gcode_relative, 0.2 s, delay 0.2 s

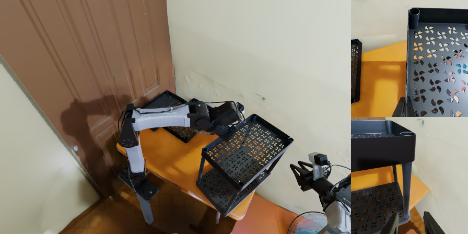R 396 -228 221, 54 79 -28, 83 -55 4, 36. L 329 50 288, 70 -18 -69, -24 -97 1, 3. Camera -221 -104 908, 54 44 -72, 63 -78 0

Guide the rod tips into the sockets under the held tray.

T1 G91 G1 X0.2 Y0.1 Z0.7 A0.1 B-0.2 C0.2 S37.0
T2 G91 G1 X0.3 Y0.0 Z0.0 A0.0 B0.0 C0.0 S0.0
